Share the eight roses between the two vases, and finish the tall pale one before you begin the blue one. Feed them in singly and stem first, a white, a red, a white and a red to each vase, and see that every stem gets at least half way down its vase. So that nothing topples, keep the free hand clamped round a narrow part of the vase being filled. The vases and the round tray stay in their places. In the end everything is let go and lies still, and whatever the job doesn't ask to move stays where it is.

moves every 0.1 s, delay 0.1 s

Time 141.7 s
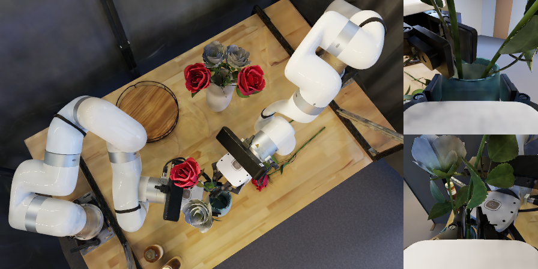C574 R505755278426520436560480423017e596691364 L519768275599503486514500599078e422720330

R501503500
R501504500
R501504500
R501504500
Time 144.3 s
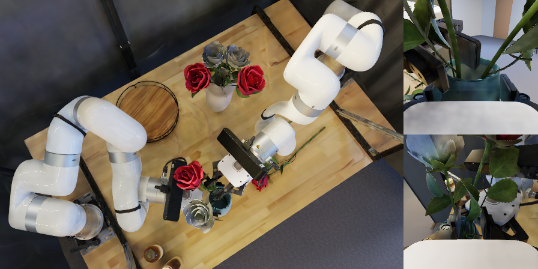C574 R507757280426523437560479423032e598688366 L519768275599503486514500599078e422720330

R529482524507501493500e529463531
R538484530507500492500e533462539
R542488534507500491500e534466544
R541494534506499491500e531472544
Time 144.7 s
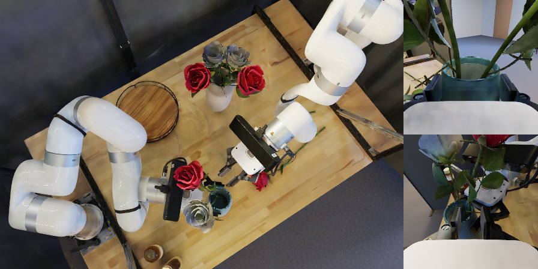C574 R520753292429539442556481419032e608677378 L519768275599503486514500599078e422720330

R536496527504498493500e525481537
R522499519503499496500e516489524
R509499507e506496510
R502499501
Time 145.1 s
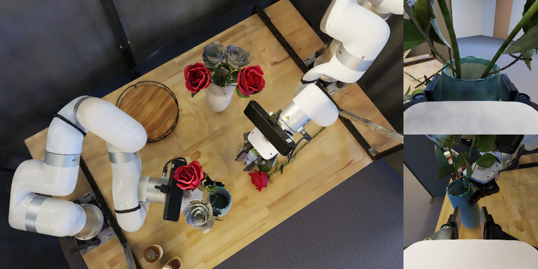C574 R530752300433547442556481419032e616670389 L519768275599503486514500599078e422720330

hold
hold
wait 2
R501502499500499499500e499500500
R502507498501498497500e499500500
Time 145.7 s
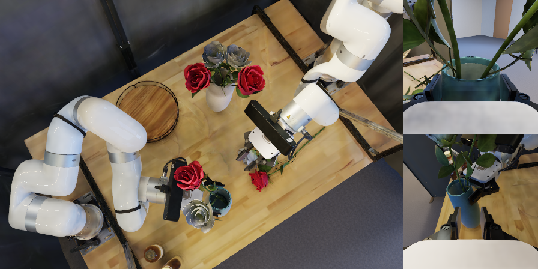C574 R531753299433547442556481420032e616670389 L519768275599503486514500599078e422720330

R504514496503497495500e499500500
R506520495505496492500e499500500
R508525494507495490500e498500500
R510528495508495488500e498500500
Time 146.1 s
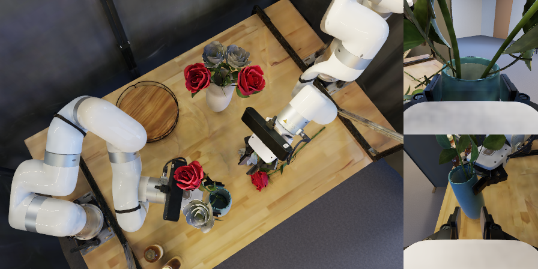C574 R534761297443559442559480422032e615670389 L519768275599503486514500599078e422720330

R514531496509494487500e497500500
R517534500511494486500e497501500
R518536506513494485500e497501500
R521534509514494485500e497501500
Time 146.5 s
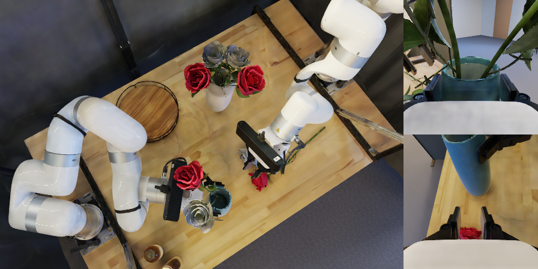C574 R542777298464578450562480424032e614670389 L519768275599503486514500599078e422720330

R522533515515494485500e497500500
R521531522516495485500e497501500
R520527527517496486500e496501500
R519523531517496487500e496501501
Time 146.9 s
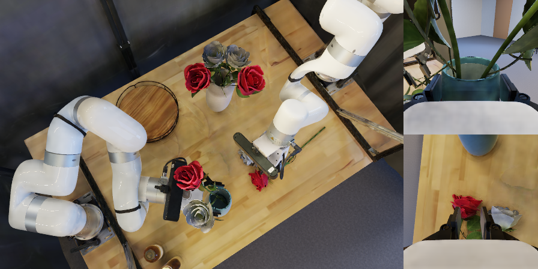C574 R552790307487594469564484425032e613670390 L519768275599503486514500599078e422720330

R517519534517497488500e496501501
R517515535517498489500e497501500
R515511535516499490500e498501500
R511507534514499492500e498500500
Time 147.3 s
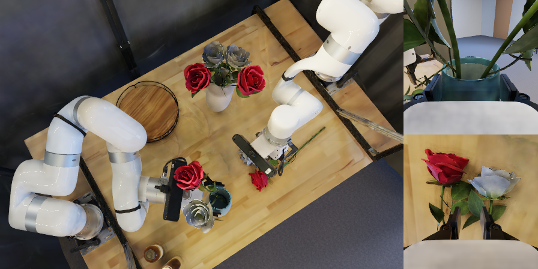C574 R560797322505600495564493424032e612671390 L519768275599503486514500599078e422720330

R508504530512499494500e498500501
R506502525510500495500e498500500
R505500518508500496500e498500500
R502500510505500498500e499500500
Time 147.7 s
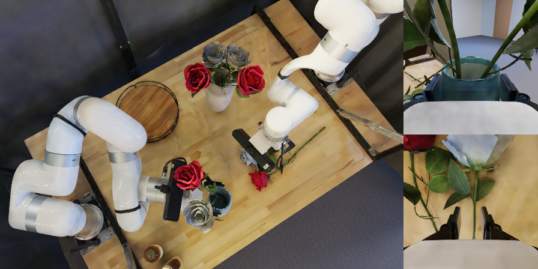C574 R563799333513599510565500424032e611671390 L519768275599503486514500599078e422720330

R500500503e500500500
hold
hold
hold
